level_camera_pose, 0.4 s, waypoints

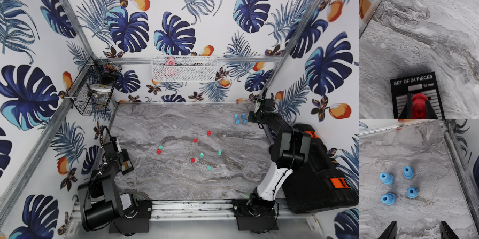R 478 761 621, 15 78 61, 97 0 -23, 47. L -356 828 398, -22 77 59, 93 0 36, 16. Camera 884, 0 78 63, 100 1 0
R619690405515578561597500477047 L411707349478577559593500536016

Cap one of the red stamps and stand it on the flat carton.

R619690405515578561597500477048 L410703351476575562593500536047
